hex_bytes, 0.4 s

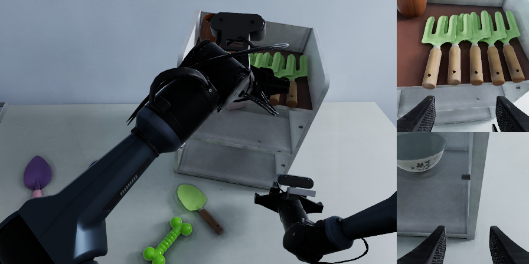R 282 644 446, 13 44 89, 99 -3 -13, 39. L 107 310 444, 32 57 76, 95 -14 -29, 58. Camera 728, 6 71 70, 100 -8 0

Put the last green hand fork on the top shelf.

8058067FD8047FD7F399F80080080080B81180A6B8
